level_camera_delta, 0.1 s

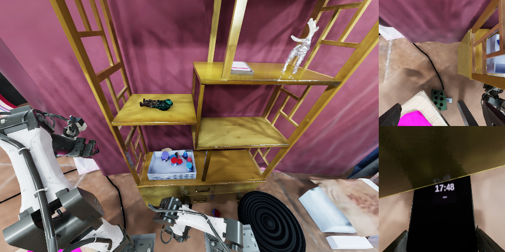R 6 1062 293, 12 68 73, 98 3 -19, 75. L -416 410 327, -4 87 49, 100 0 9, 92. Camera 1107, 2 62 78, 100 -4 0

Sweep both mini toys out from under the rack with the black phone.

R504514504499463486459 L500500500
